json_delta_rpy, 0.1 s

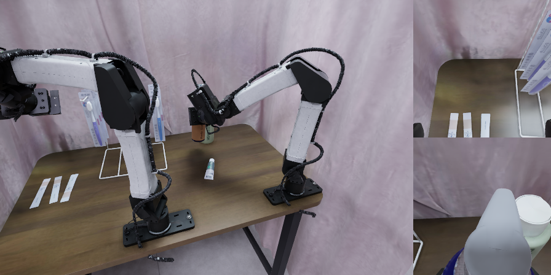R 343 4 180, 92 -3 -38, -4 -100 -2, 56. L 279 507 300, 83 1 -56, 0 -100 -2, 94. Camera -458 237 559, 82 -27 -50, -32 -95 0

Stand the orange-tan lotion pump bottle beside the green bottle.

{"right": {"position": {"x": 8.7, "y": 8.1, "z": -0.6}, "rotation": {"roll": 0.1, "pitch": -0.2, "yaw": -0.3}, "grip": 0.16}}
